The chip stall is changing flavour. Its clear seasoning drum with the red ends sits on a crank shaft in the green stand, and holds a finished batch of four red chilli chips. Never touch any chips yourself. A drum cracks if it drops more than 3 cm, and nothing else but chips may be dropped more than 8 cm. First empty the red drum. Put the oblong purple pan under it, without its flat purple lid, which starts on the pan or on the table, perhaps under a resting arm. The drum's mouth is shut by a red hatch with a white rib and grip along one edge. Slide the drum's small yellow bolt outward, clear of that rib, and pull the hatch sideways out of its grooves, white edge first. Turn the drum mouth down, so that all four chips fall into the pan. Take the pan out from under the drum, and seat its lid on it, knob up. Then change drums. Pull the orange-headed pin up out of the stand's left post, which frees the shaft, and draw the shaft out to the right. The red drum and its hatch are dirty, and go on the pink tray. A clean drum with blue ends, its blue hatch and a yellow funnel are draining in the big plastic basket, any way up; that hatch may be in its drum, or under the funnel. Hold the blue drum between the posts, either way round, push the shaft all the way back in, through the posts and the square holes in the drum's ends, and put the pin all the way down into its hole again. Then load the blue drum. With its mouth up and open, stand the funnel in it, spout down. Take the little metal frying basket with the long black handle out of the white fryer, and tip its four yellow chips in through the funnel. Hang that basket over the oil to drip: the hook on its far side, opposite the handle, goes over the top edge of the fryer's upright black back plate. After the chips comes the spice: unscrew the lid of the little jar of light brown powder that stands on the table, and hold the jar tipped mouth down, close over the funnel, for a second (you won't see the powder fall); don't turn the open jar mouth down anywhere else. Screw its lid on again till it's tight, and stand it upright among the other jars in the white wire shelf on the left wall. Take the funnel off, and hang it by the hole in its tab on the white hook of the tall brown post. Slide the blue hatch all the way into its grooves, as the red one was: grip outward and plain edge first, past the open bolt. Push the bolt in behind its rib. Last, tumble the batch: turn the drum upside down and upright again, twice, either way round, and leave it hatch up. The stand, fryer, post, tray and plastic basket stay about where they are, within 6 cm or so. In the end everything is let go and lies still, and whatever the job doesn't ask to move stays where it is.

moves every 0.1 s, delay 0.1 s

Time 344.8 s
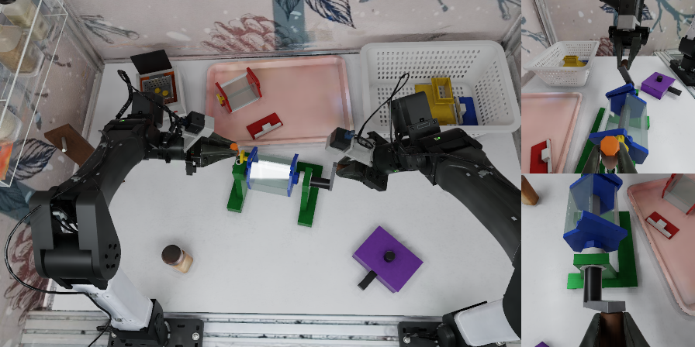C566 R528689330433572517525500597019 L476679340597524502502501400014

R496498499 L500512500
R496498499 L500514499
R496499499 L500515499
R496498499 L500516500
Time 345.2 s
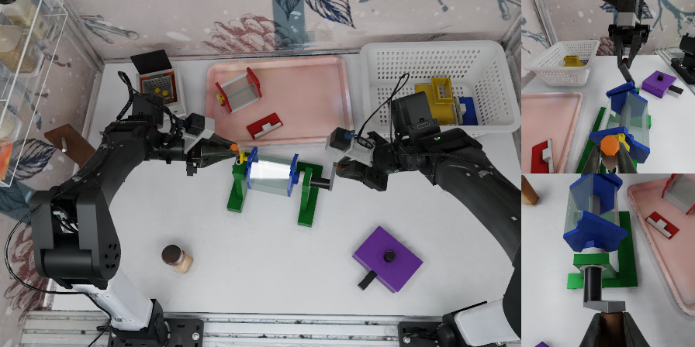C566 R528689330433572517525500597019 L476681339597524503502502400014

R496498499 L500518500
R496498499 L500520501
R496499499 L500522500
R496498499 L500522501
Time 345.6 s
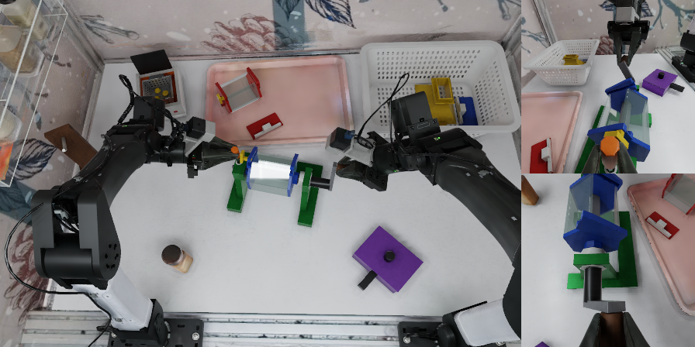C566 R528689330433572517525500597019 L476682339597524503502504400014

R496498499 L500522501497500501490
R496498499 L500523502496500501490
R496499499 L500525501496500501490
R496498499 L500524501496500501490
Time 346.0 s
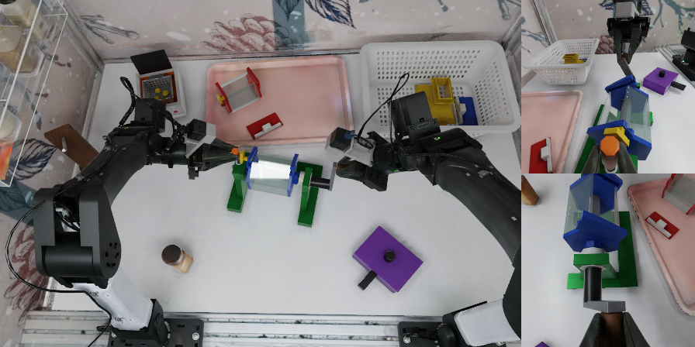C566 R528689330433572517525500597019 L476684339597524503502504400014

R496499499 L500523501496500501490
R496499499 L500519501497500501490
R496498499 L500518501497500501490
R496498499 L500517500497500501490
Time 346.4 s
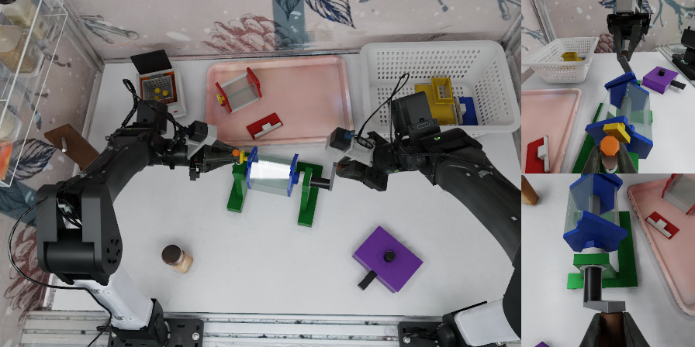C566 R528689330433572517525500597019 L476686339597524502502503400014

R496499499 L500517500496500501490
R496498499 L500517500496500501490
R496498499 L500517500496500501490
R496499499 L500517501497500501490
R496499499 L500516501497500501490
R496498499 L499516501497500501490
R496498499 L499516501497500501490
R496498499 L499516501497500501490
R496499499 L499516501496499501490
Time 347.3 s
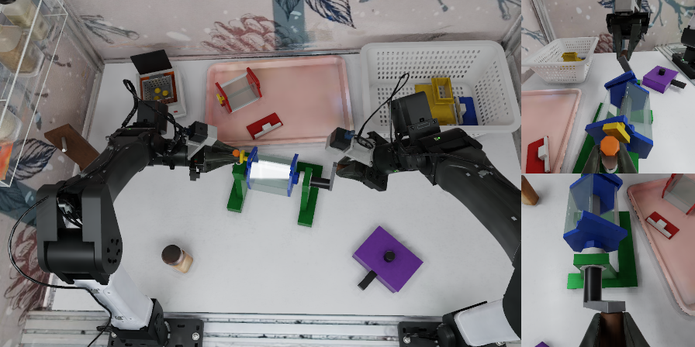C566 R528689330433572517525500597019 L476686339597524502501504400014

R496498499 L499516501496499501490
R496499499 L499516501496499501490
R496498499 L500515501496499501490
R496498499 L500515501496499501490
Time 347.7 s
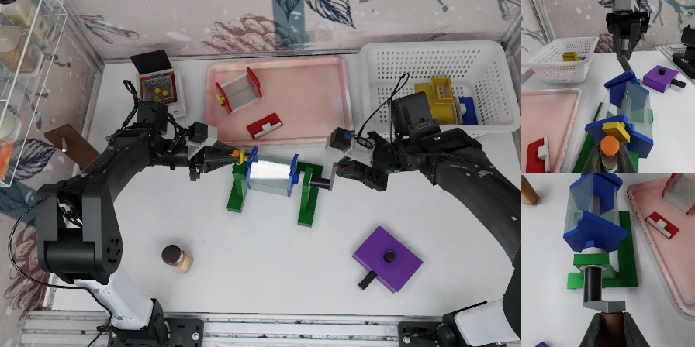C566 R528689330433572517525501597019 L476686339597524502501504400014

R496498499 L499515500495500501490
R496499499 L499514500496500501490
R496498499 L499514501496500501490
R496498499 L499513502496499501490
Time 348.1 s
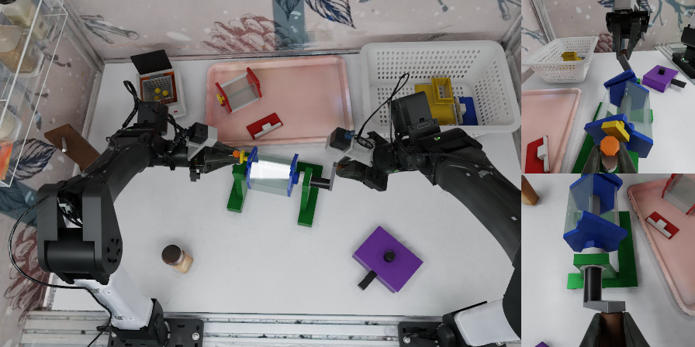C566 R528689330433572517525501597019 L476687339597524502501504400014

R496498499 L500513502496499501490
R496498499 L500513502496499501490
R496498499 L499513501496499501490
R496498499 L499514501496500501490
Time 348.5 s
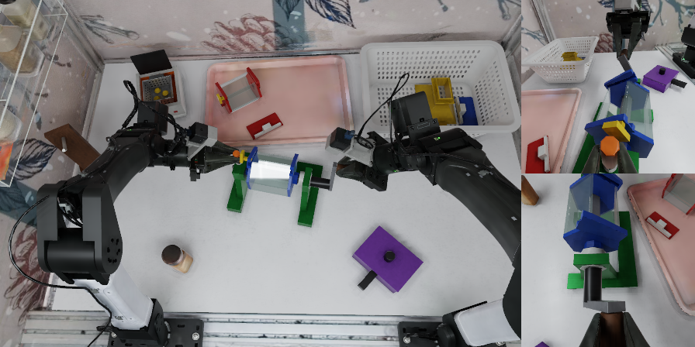C566 R528689330433572517525501597019 L476687339597524502502504400014

R496498499 L499514501496500501490
R496498499 L499513501496500501490
R496499499 L500513501496499501490
R496499499 L500513502496499501490
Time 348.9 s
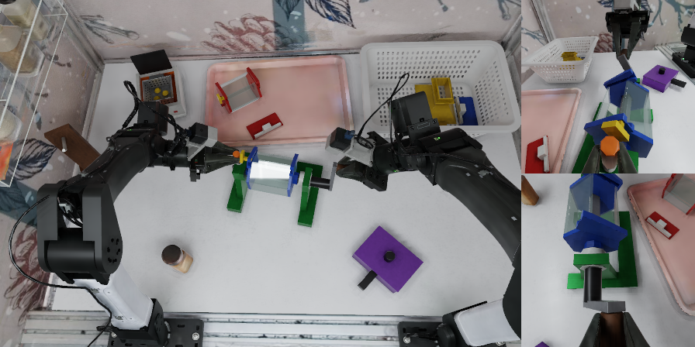C566 R528689330433572517525501597019 L476687339597524502501504400014

R496499499 L499513502496499501490
R496498499 L499513501496500501490
R496498499 L499513501496500501490
R496498499 L499513501496499501490
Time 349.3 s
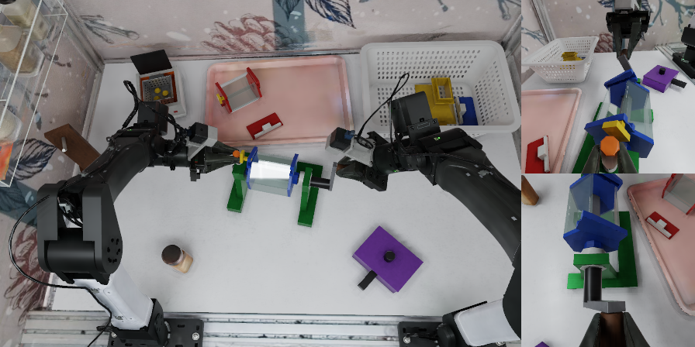C566 R528689330433572517525500597019 L476687339597524502501504400014

R496498499 L499513502496499501490
R496499499 L499513502496499501490
R496498499 L499513501496499501490
R496498499 L499513501496499501490
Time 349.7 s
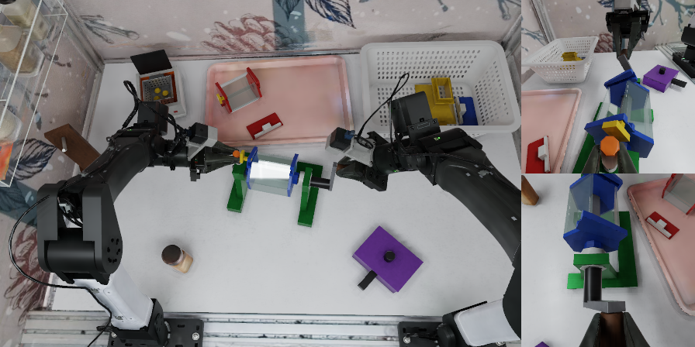C566 R528689330433572517525501597019 L476687339597524502501505400014

R496499499 L499513501496499501490
R496499499 L499513501496499501490
R496498499 L499513501496499501490
R496498499 L499513501496500501490
R496499499 L499512500496500501490
R496499499 L499512501496500501490
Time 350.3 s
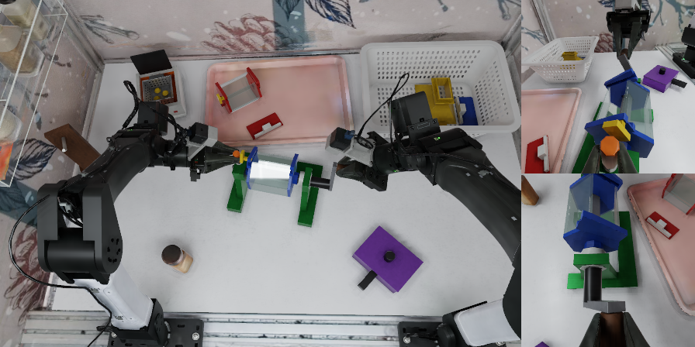C566 R528689330433572517525501597019 L476687339597524503502504400014

R496498499 L499510501497500501490
R496498499 L499509501
R496499499 L500509501497499501490
R496498499 L500509501497499501490
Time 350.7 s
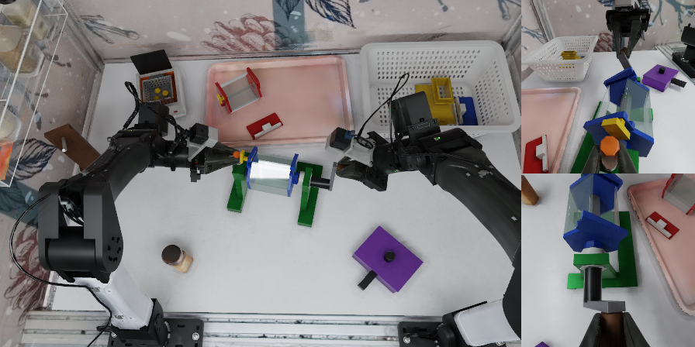C566 R528689330433572517525501597019 L476688339597524502501504400014

R496498499 L499509501497499501490
R496498499 L499509501497500501490
R496499499 L499509500
R496498499 L499509501
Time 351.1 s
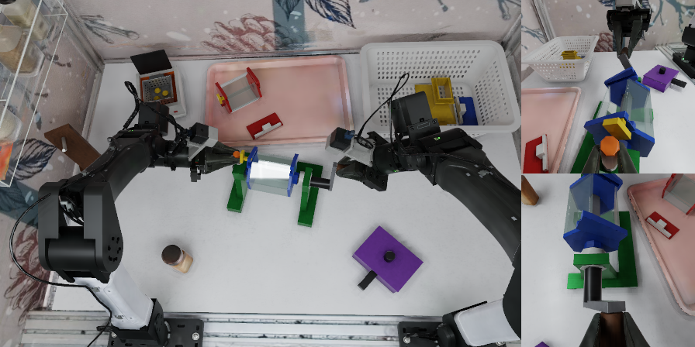C566 R528689330433572517525501597019 L476688339597524502502503400014

R496498499 L499509501
R496498499 L500508501
R496499499 L499509501497499501490
R496498499 L499509501497499501490
R496499499 L500510501
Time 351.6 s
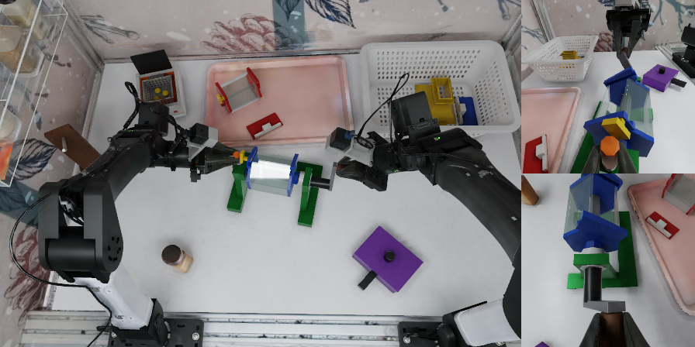C566 R528689330433572517525501597019 L476688339597524502502503400014

R496499499 L500512501497500501490
R496498499 L500513500497500501490
R496498499 L500514500
R496498499 L499514500497500501490
R496498499 L500513500
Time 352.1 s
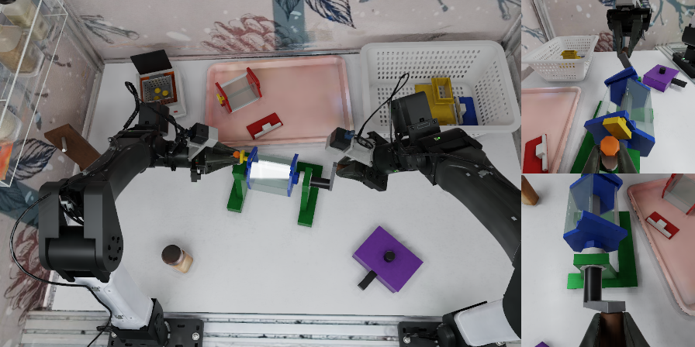C566 R528689330433572517525501597019 L476688339597524502502503400014

R496499499 L500513500
R496498499 L500512500
R496499499 L499512500
R496498499 L499512500
R496499499 L500512500
R496498499 L500512500
R496498499 L500512500
R496498499 L499512500497500501490
R496498499 L500512500497500501490
R496499499 L500510500
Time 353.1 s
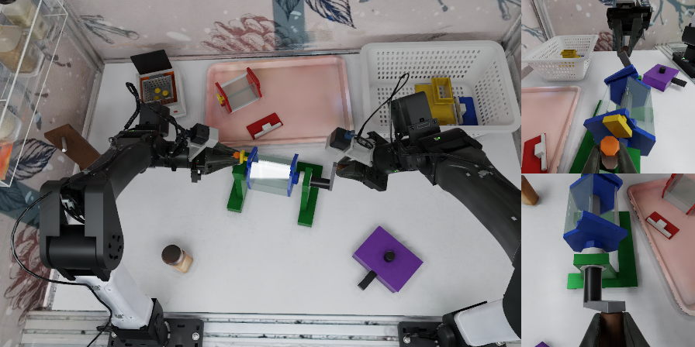C566 R528689330433572517525501597019 L476689339597524502502502400014

R496498499 L499507500
R496499499 L500507500
R496499499 L500507500
R496498499 L499507500
R496499499 L499507500
R496499499 L500507500
R496498499 L500507500
R496498499 L500507500
R496499499 L499507500
R496498499 L500507500
R496499499 L500506500
R496498499 L499506500
R496497497 L499506500499499501523
R496496494 L499506500498499501523
R496494488 L499506500499500501519
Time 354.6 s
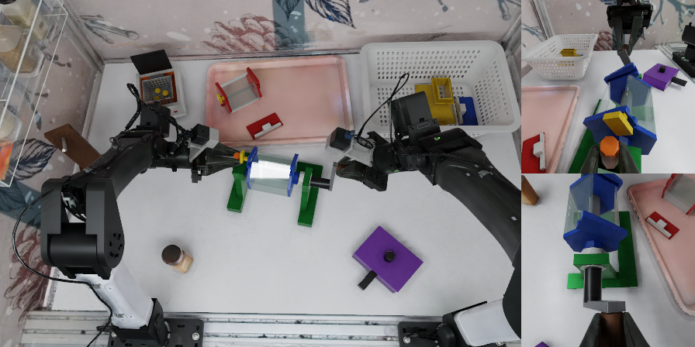C566 R528689330433572517525501597019 L476690339597524502501502400026

R496491481 L499505500
R496492477 L499505500
R496493475 L500504501
R496497477 L499504501
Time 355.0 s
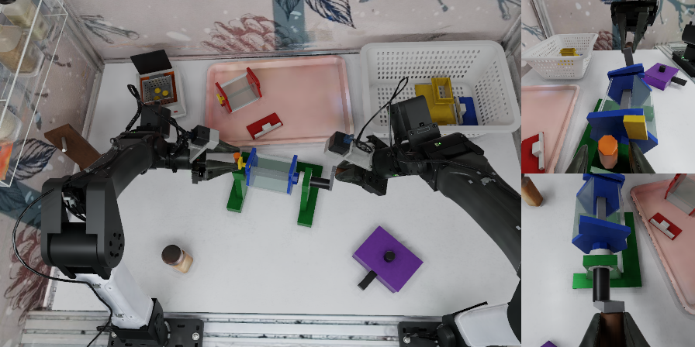C566 R527688326433572517525501597019 L476691339597524502501502400035

R497500478 L499504501
R497501481 L497503501
R498502484 L494502501
R499502488 L486500501
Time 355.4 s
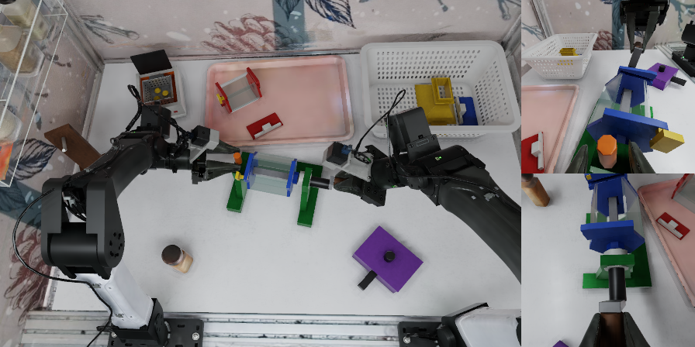C566 R525688321433572517525501597020 L476691339597524501501502400035

R499501490 L479497501
R499500492 L474496501
R500500494 L475496497
R500500494 L482497494
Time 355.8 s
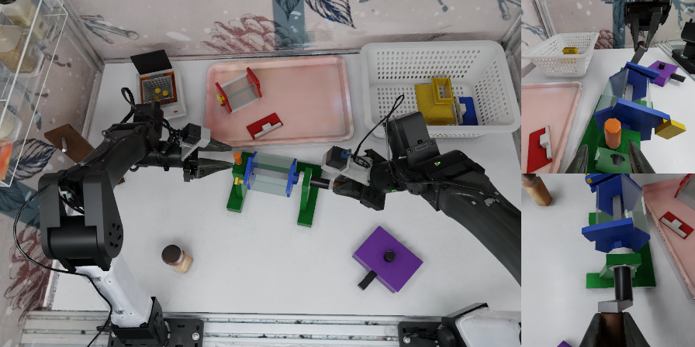C566 R525689320433572516525501597019 L471690340597524502502503400035

R500500494 L488497493497500500500
R501499499 L493498495497500500500
R501499502 L495499497
R501499503 L496500499
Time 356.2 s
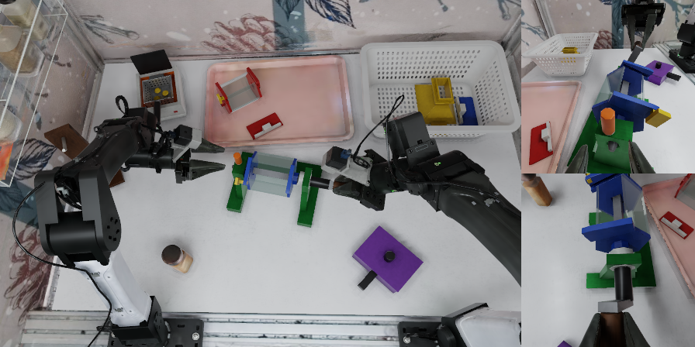C566 R525689320433572516525501597020 L468689339597524502501502400035

R502498506 L496500501
R502498509 L496500501
R503498512 L496500501
R503498514503499502490 L496500502
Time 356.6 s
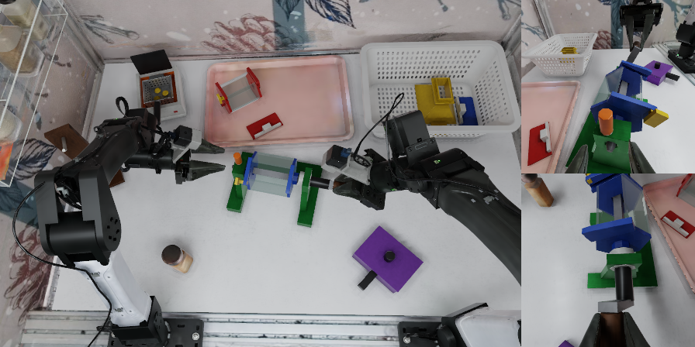C566 R525689320432572514525504597019 L468689338597524501501502400035

R503498515504499502490 L496500502
R503497515506499501490 L496500502
R503498514507499501490 L496500502
R503498514507499501490 L496500501
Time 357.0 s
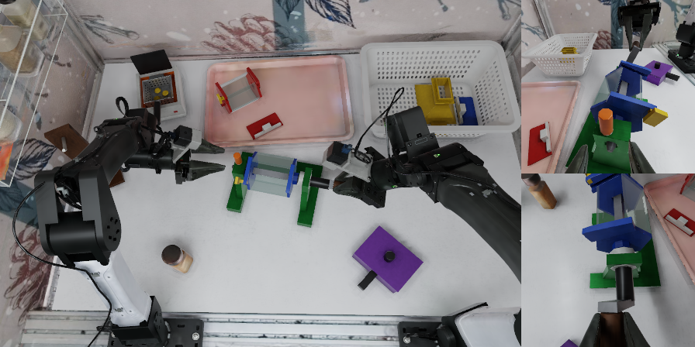C566 R525689320432572512525508597020 L468689338597524501501502400035

R503498514508499501490 L496500501
R503498514508499501490 L497501500
R503498514508499501490 L498501500
R503498514508499501490 L499501500
